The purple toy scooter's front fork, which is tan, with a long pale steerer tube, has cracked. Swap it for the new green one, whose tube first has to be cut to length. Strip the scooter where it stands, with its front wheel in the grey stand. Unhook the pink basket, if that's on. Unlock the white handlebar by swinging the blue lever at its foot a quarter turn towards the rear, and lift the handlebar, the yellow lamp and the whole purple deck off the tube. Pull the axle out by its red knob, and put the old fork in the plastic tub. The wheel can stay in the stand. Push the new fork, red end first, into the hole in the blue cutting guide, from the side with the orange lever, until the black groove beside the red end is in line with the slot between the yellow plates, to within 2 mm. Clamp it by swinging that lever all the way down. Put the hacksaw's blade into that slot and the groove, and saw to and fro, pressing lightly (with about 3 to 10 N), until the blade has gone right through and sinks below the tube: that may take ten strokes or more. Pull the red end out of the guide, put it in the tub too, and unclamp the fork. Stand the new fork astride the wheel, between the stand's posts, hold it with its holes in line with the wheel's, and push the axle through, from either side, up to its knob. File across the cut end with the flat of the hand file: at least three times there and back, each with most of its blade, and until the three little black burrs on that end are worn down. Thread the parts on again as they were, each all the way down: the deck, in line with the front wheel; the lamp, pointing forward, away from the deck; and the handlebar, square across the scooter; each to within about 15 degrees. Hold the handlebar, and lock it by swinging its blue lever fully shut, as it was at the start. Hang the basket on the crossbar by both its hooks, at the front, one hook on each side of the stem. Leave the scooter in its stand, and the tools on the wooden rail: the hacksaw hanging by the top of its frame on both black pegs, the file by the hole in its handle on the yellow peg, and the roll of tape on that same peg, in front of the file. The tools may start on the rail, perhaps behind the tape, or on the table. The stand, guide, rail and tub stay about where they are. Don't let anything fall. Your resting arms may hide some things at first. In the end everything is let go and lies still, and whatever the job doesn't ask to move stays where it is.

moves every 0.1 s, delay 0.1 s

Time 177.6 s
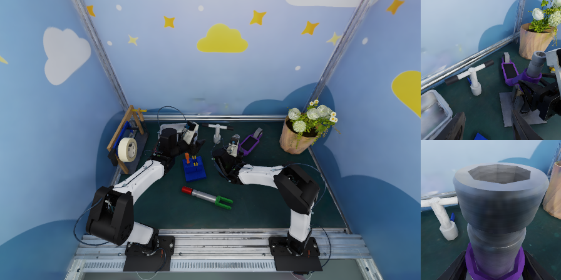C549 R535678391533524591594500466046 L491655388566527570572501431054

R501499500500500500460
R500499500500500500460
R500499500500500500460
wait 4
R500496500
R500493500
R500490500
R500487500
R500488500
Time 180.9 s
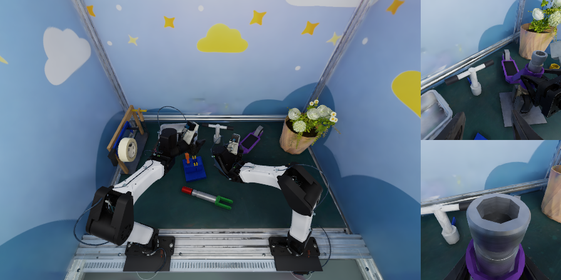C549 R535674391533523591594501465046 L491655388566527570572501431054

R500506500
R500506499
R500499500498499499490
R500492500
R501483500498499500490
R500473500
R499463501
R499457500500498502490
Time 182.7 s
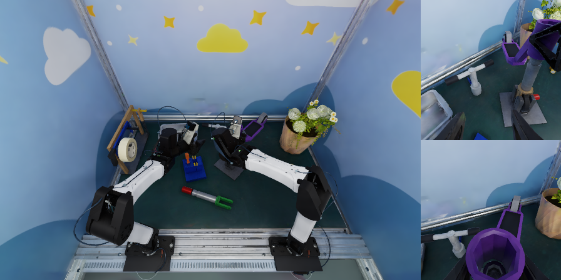C549 R534645392534523591594501465046 L491655388566527570572501431054

R503491497497498500490
R502493498498498500490
R501492498
R500491499499498502490
R500491499500498502490
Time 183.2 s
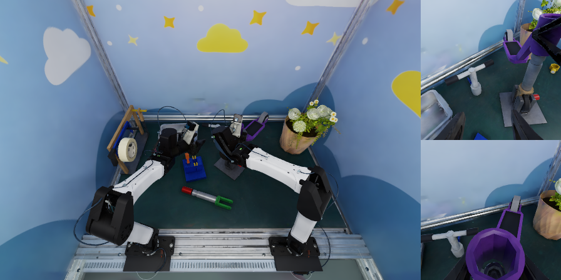C549 R535644391533525591594499466046 L491655388566527570572501431054

R501491499
R501495499
hold
R499503501
R499503501
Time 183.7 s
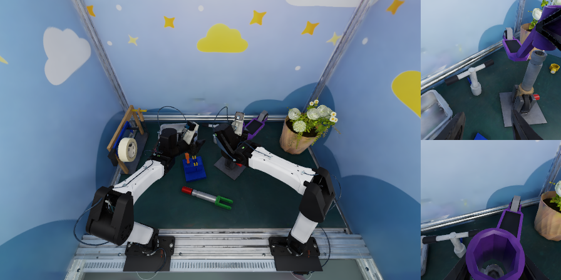C549 R535642391531525592595501467046 L491655388566527570572501431054

R499503501
R499503501
R499503501
R499503501
R499502501
R499502501
R499502501
R513493494495495502490
R526483487490489503490
R538481483487483505490
R544482479488480506490
R540497481489476505490
R531514485489472503490
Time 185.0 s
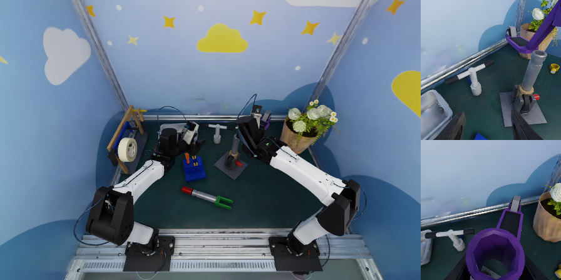C549 R554633386515536592598507481046 L491655388566527570572501431054

R523527491491468502490
R518528494495466503490
R513524497502465505490
R508518499508465506490
R494504501510470506490
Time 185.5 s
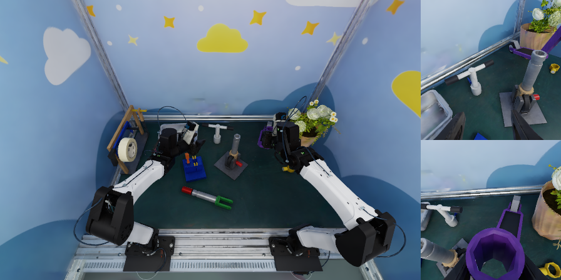C549 R572648383492547588600509504046 L491655388566527570572501431054

R492502503514471505490
R494501505517471504490
R495501504517474504490
R501505505517476502490
R500506507520474502490
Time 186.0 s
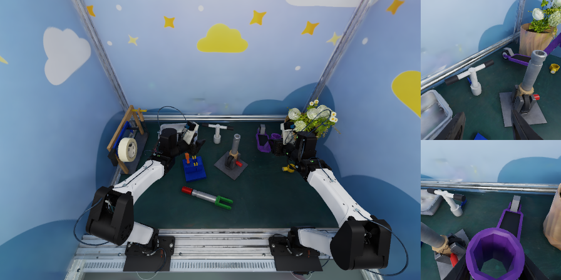C549 R579658385470540587595512528046 L491655388566527570572501431054

R497507507519475502490
R500516507518476500490
R499516506520476499490
R498515506521476499490
R498518505521477499490
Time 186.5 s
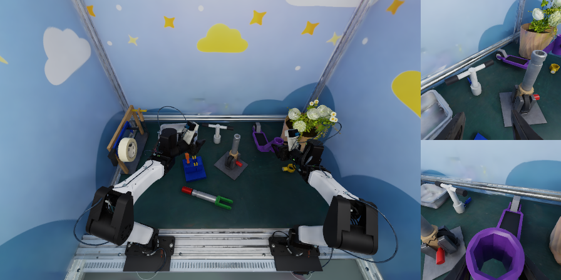C549 R586670388455531584589510544046 L491655388566527570572501431054

R497516505520479498490
R495514503519481498490
R493511500517483498490
R491509496513486498490
R489507494510489499490
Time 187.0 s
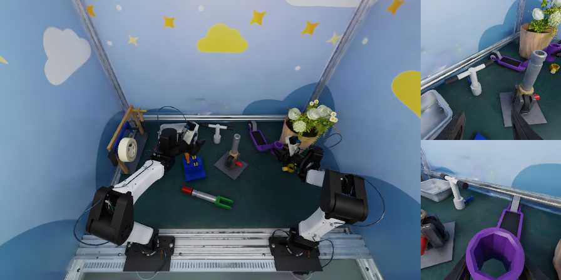C549 R590680392444520581583502556046 L491655388566527570572501431054

R488507495508491499490
R487508496507491499490
R487508497506492499490
R486507498505492499490
R485509498504493499490
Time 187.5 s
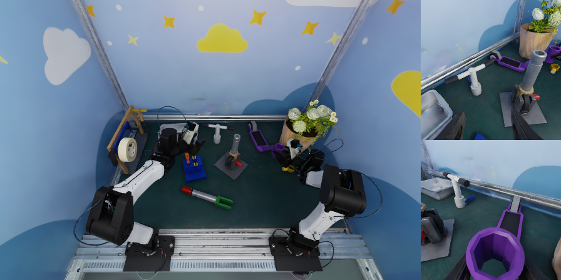C549 R591683391443516580581499558046 L491655388566527570572501431054

R484511498504493499490
R484512498503494499490
R484511499502494499490
R484509499501494500490
R484508499501494500490
